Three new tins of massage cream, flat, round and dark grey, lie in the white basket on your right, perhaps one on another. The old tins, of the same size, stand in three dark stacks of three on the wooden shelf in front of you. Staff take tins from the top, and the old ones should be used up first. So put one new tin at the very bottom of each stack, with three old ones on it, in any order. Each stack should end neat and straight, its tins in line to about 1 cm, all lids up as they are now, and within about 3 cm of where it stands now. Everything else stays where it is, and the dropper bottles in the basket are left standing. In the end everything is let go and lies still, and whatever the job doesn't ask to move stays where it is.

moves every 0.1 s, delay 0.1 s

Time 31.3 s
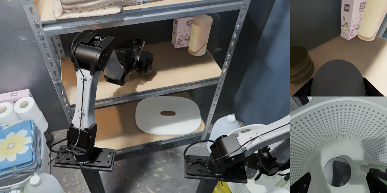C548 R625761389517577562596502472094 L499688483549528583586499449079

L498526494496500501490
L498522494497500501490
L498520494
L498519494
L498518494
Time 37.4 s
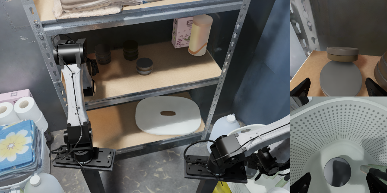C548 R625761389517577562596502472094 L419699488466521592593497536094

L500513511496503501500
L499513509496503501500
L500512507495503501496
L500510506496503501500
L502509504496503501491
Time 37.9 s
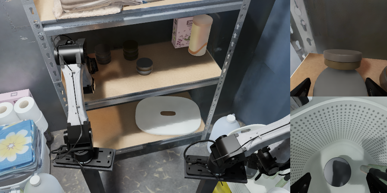C548 R625761389517577562596502472094 L418700492466521592593497535091

L503510501496503501493
L503510499496503501491
L503510499496503501494
L503509499496503501490
L502509499496502501493
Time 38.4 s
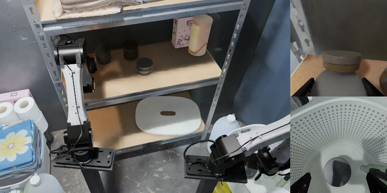C548 R625761389517577562596502472094 L418701493467521592594497534079

L502509499496502501489
L502509499496501501489
L503509495496501500468
L504508491497501500468
L507507485497501500468
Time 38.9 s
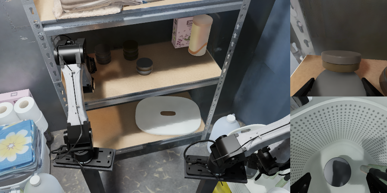C548 R625761389517577562596502472094 L418700493468521592594498533078

L509506479497501500490
L512503473496500499490
L514501469496500499490
L515495466496500499490
L516488466
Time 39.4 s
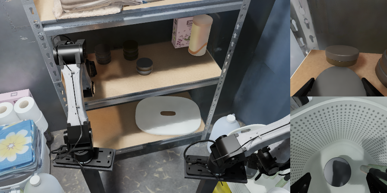C548 R625761389517577562596502472094 L420700484468522592594498533078

L519475469498501500490
L519462474
L530448484502506500490
L539438492505510500490
L551440497506515500490
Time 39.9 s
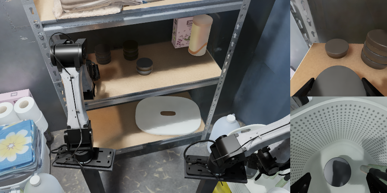C548 R625761389517577562596502472094 L429690474474527593596500527078

L560449498504518500490
L566462501501521499490
L569468503500523499490
L570469508501524499490
L572466513503524498490
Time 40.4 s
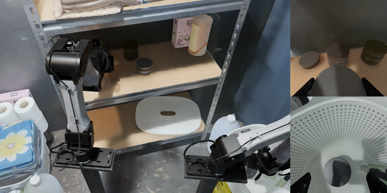C548 R625761389517577562596502472094 L453679474500529596600500500078

L574464515505525498490
L574464515506525498490
L575471515506526498490
L575480515505526497490
L569501511503524498490
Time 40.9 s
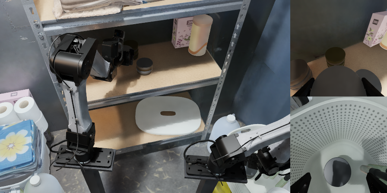C548 R625761389517577562596502472094 L482672480531527591595499468078

L562514508503522498490
L544517504504516498490
L530509504507510496490
L517491505510505495490
L512478506512503495490
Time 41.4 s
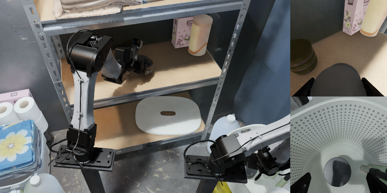C548 R625761389517577562596502472094 L496688481547533582587497451078

L510478504510502496490
L509478504509502496490
L508478504508501496490
L508478503508501496490
L508478503508501496490
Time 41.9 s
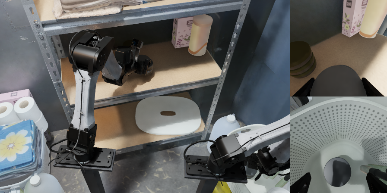C548 R625761389517577562596502472094 L497688481548531582587498450078

L508478503508501496490
L507480503507501496490
L504484503505501497490
L502488502503500498490
L501492502
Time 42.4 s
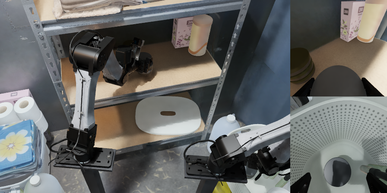C548 R625761389517577562596502472094 L498684482550525583586499449078

L500494501
L500495500
L500496500
L500496500
L500496500
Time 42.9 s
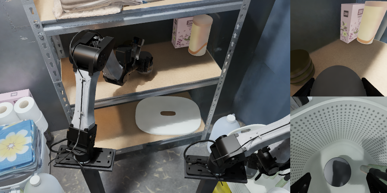C548 R625761389517577562596502472094 L499683482550525583586498449078

L499496500
L499496500
L499497500
hold
L499502500
L499503500
L499503500
L499503500
L499502500
L499502500
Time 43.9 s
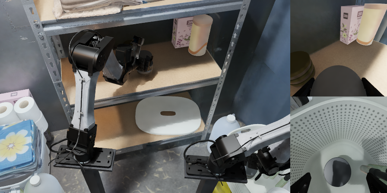C548 R625761389517577562596502472094 L499682482550524583586498449078

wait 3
L501503502
L502506504
L503511504
L502518503
L501525501
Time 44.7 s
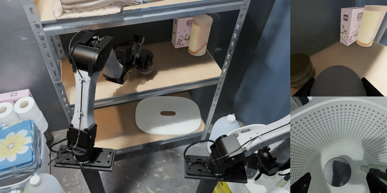C548 R625761389517577562596502472094 L499681483550523584586498449078

L501526500
L501520500
L501515500
L501511500
L501510500
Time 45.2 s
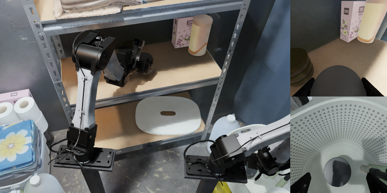C548 R625761389517577562596502472094 L499686483550524583586498449078

L501510499500500500506
L501511499
L501511499
L501511499
L500507499499500501508
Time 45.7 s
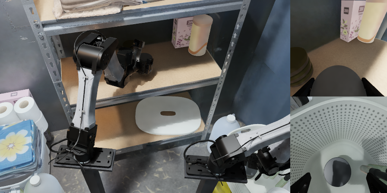C548 R625761389517577562596502472094 L499688483550524583586498449079

L500503499
L500504499499500501514
L500504499499500501507
L499502499499500500512
L499501499500500500506
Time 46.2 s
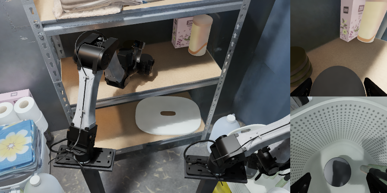C548 R625761389517577562596502472094 L500688483550524583586498449090

L498496498500500500505
L498492497
L494481494
L490470491500499500500
L469461487502493499500
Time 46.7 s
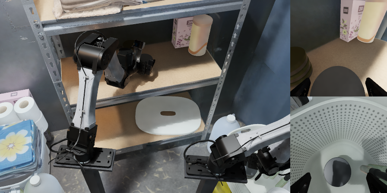C548 R625761389517577562596502472094 L499686482550524583586498449094

L451457485504488498500
L427476486503481498500
L415492489502476498500
L413508491502474499500
L415513492502473499500
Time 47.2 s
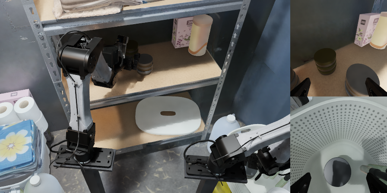C548 R625761389517577562596502472094 L474679478530521593595499469094

L417513493503474499500
L417519493502473499500
L419526491500474499500
L421527490499474499500
L432522491499478499500
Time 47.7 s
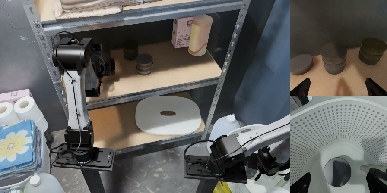C548 R625761389517577562596502472094 L442688478497521598600499503094

L442518491500481499500
L459512493500486499500
L470508495501490499500
L479502498501493499500
L484500499501495499500
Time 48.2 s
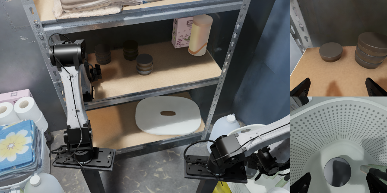C548 R625761389517577562596502472094 L427695475480523595598500521094

L489499500501496499500
L492499499
L494500499
L494500499
L494500499
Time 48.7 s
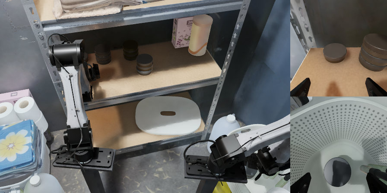C548 R625761389517577562596502472094 L425694476478522595597499523094

L494500499
L495500499
L497500499
L499500500
hold
hold
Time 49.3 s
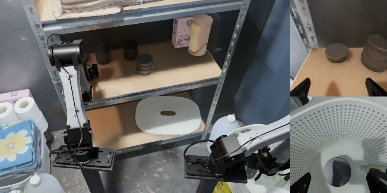C548 R625761389517577562596502472094 L424694476477522595597498524094

L499502504
L497503507
L494507517
L491512524498501500500
L488518534497502500500
L487522540495503500500
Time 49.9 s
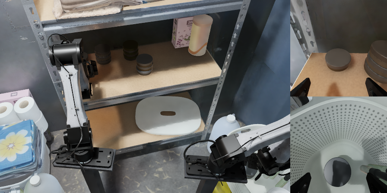C548 R625761389517577562596502472094 L420694484475518595597498526094

L489522539495503499500
L493522534494504499500
L497520526494504499500
L499519521493504500500
L500517515494503500500
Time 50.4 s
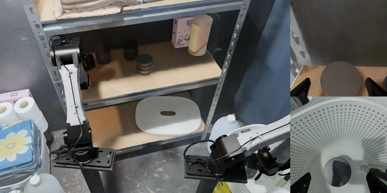C548 R625761389517577562596502472094 L416698499476518595597497525094

L501515512494503500500
L502514508495503500500
L502513506495503500500
L503512503495503500500
L503511501496503500500
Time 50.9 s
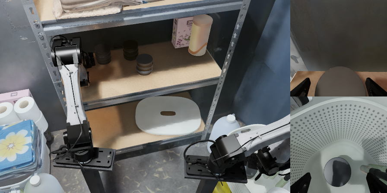C548 R625761389517577562596502472094 L415699503476520595597497525094

L503511500496503500500
L503510500497502501500
L504509500497502501500
L504509500497502501500
L504507500497502501500
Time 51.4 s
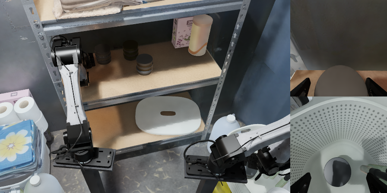C548 R625761389517577562596502472094 L415700503477522595597498525094

L503504501
L503502501
L502501501
hold
hold
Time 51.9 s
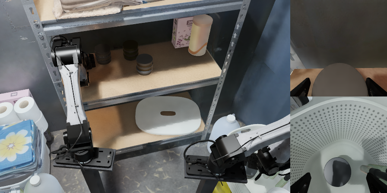C548 R625761389517577562596502472094 L415702503478523595597499523094

hold
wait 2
L500499500500500499488
L500499500500500499489
L501499500500500499487
L501499500501500500493
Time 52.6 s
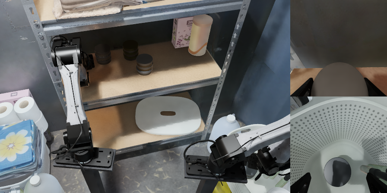C548 R625761389517577562596502472094 L415702503478524595597499523081

L500499500501500500487
L499499500501500500489
L500496497501500500468
L502494494501500500468
L504491486501500500468
